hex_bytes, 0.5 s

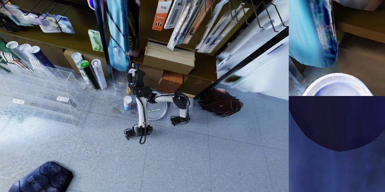R 23 967 548, -73 3 69, 69 0 73, 65. L 29 794 541, -20 45 87, 98 1 22, 66. Camera 1193, 13 91 40, 99 -14 0

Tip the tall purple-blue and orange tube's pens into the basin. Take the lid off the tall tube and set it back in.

7F880B80580B7F37FB83A9377F974C7F38FD7E9583
